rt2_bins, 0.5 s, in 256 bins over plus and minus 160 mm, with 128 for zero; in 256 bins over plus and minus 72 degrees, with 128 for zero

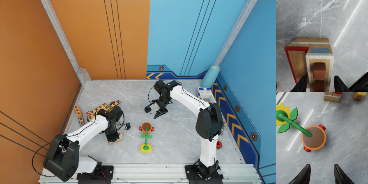R 296 -33 140, -21 43 -88, 86 51 5, 41. L 185 220 63, 1 3 -100, -93 -37 -2, 47. Camera -135 58 871, 65 1 -76, 0 -100 -1

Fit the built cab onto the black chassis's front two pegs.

0 128 128 128 128 128 128 144 125 127 167 128 125 145 127
